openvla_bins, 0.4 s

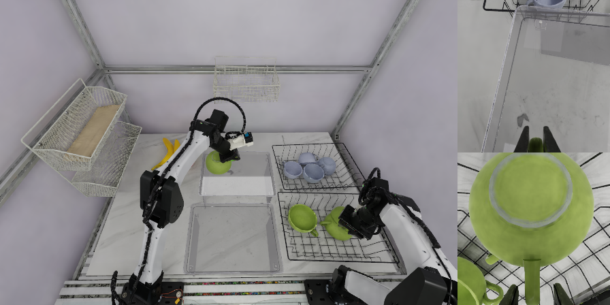R 422 274 699, 0 58 81, 71 57 -41, 33. L 36 18 808, 57 40 72, 17 80 -58, 11. Camera 796, 1 -64 -76

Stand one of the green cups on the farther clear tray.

128 128 128 128 128 128 92 127 127 128 129 126 128 0
